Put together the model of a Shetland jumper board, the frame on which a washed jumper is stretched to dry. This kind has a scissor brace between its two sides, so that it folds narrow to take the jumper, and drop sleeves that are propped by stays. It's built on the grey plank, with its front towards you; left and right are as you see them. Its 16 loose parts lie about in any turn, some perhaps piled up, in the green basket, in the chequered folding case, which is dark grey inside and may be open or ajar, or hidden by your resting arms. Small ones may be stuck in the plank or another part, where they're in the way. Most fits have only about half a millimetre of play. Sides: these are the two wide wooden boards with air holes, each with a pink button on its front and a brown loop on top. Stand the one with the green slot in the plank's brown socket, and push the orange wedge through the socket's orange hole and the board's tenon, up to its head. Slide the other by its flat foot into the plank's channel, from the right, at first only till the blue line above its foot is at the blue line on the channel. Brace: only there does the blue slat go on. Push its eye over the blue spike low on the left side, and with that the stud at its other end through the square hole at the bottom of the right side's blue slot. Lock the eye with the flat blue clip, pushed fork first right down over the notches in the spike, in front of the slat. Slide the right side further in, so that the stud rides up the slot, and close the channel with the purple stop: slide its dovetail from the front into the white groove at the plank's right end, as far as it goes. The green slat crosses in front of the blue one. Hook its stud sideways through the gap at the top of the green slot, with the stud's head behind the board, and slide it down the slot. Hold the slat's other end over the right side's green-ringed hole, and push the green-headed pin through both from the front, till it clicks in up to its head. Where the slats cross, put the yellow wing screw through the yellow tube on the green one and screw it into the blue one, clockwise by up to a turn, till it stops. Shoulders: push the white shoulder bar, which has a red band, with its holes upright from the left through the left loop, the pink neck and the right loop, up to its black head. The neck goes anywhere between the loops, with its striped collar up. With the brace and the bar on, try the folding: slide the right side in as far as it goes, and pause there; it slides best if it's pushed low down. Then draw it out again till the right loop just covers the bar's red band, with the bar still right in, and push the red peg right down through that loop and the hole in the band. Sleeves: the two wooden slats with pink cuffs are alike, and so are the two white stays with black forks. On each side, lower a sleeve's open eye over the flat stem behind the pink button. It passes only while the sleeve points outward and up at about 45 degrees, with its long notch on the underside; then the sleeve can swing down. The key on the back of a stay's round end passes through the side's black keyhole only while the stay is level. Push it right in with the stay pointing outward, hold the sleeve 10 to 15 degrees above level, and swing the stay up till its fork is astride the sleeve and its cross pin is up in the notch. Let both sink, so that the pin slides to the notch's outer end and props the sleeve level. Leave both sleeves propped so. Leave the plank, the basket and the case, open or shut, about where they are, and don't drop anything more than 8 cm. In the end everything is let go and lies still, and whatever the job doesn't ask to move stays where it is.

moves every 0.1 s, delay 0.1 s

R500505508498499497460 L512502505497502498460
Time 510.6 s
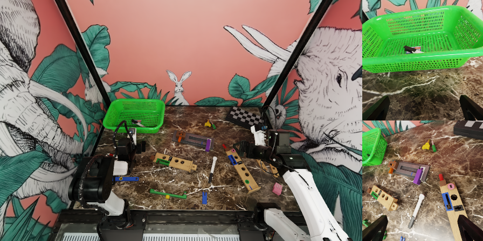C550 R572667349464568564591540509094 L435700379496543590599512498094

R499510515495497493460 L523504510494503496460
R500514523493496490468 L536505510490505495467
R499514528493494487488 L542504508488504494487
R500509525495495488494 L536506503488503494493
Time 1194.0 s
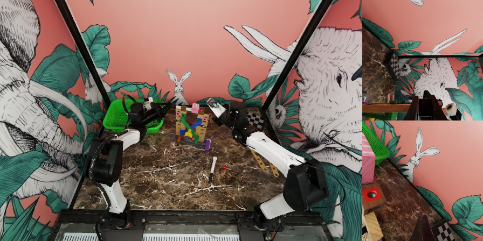C550 R542650397464530589571447546000 L487649402577501563501400499016

L503499500
L503500500500500500500
L503500500
L503500500
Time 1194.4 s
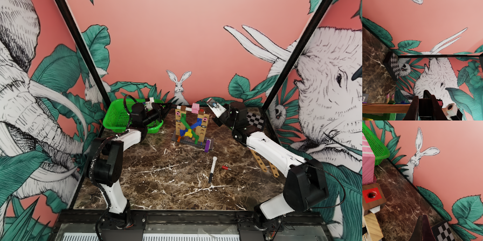C550 R542650397464530589571447546000 L488649401578500563501400499016

L503500500
L504500500
L504500500
L504500500
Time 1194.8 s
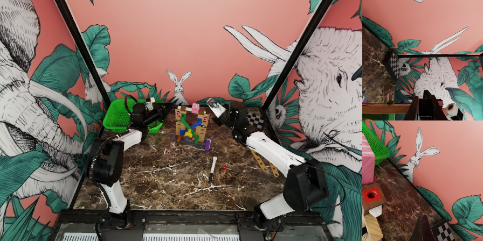C550 R542650397464530589571447546000 L489649401578500563501400499016

L504500499
L505499499500501500500
L506500498
L507500498
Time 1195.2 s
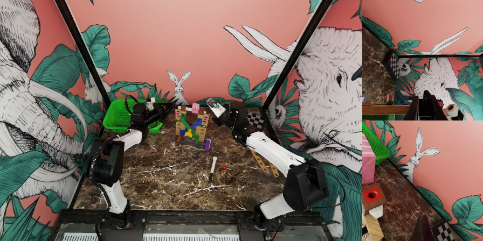C550 R542650397464530589571447546000 L490649401577500563501400499016

L505500499
L504500500
L503500500
L504500500
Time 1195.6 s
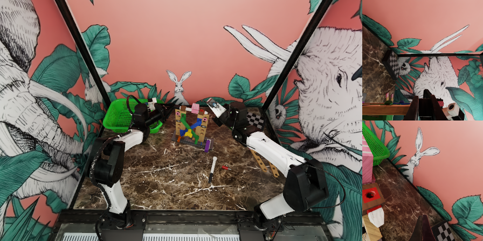C550 R542650397464530589571447546000 L492649400578500563501400499016

L504500499
L505500499
L502500500
hold
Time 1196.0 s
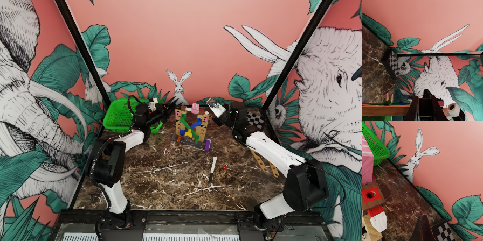C550 R542650397464530589571447546000 L493649400578500563501400499016

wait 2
R500505499497502502500
R500510498494503504500
R511512495491508506500
R521514494489513507500
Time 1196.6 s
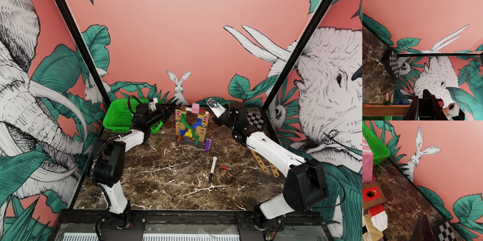C550 R542651397465531588573449546000 L493649400578500563501400499016

R534511489487518507500
R542507483487520507500
R538501483490517505500
R540500480491518505500
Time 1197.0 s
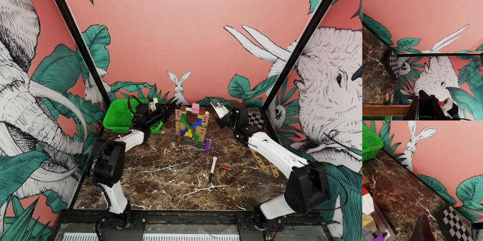C550 R549654395476540588581458541000 L493649400578500563501400499016

R540505477490519505500
R534507480491516504500
R531511478491518507500
R527517478490519509500
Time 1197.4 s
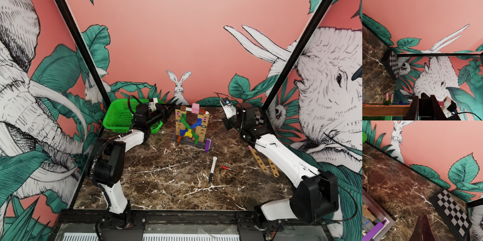C550 R559653390488546588588465530000 L493649400578500563501400499016

R514527480489519514500
R501532484490517518500
R488536488491515521500
R476538490492513522500
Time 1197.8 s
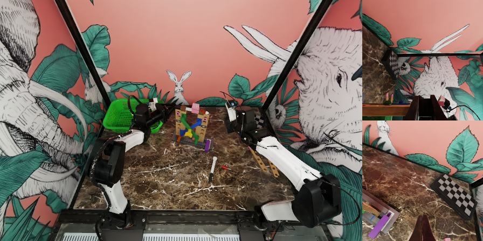C550 R563660386496553585596478518000 L493649400578500563501400499016

R479532494494511518500
R478532495495511517500
R477531495495511518500
R477527495496510517500
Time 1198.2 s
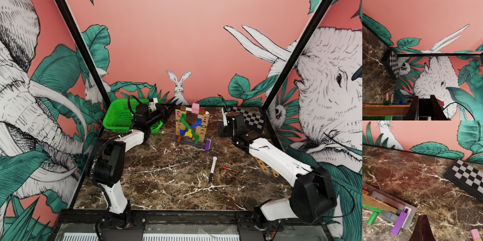C550 R555670384494559581599496510000 L493649400578500563501400499016

R477531491495511517500
R478532488494513517500
R481528488494512515500
R482532487493513514500
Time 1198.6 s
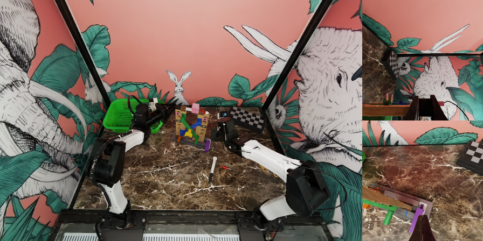C550 R546680380491564577599513500000 L493649400578500563501400499016

R484535486492515514500
R486540488492516512500
R489540490492515510500
R495532494494513507500
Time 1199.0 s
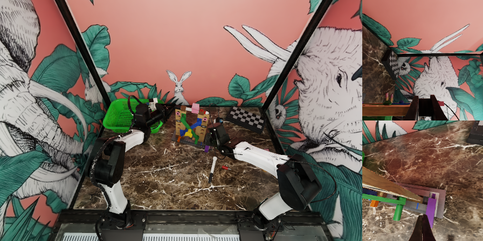C550 R540689377492569572597523489000 L493649400578500563501400499016

R499525500497511505500
R501520503499509504500
R502518505500507502500
R502515505500505501500
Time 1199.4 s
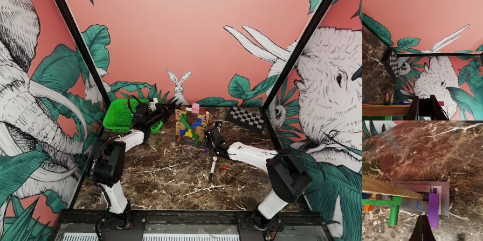C550 R539697378494572570594528479000 L493649400578501563501400499016

R503512503500504501500
R503510504500503500500
R503509505
R503511505
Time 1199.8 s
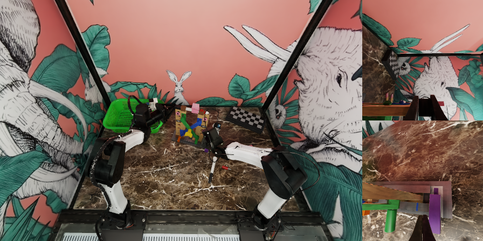C550 R538700378495572569593529477000 L493649400578501563501400499016

R503510506
R503506505
R504503504
R503501503
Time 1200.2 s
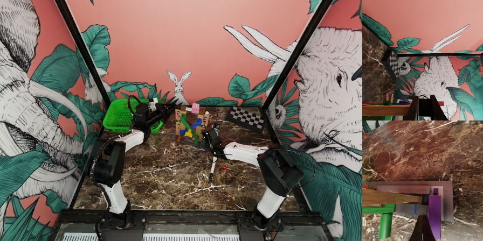C550 R538702379495572569593528477000 L493649400578501563501400499016

R503501502
R503501502
R503501502
R503502501
R503502501
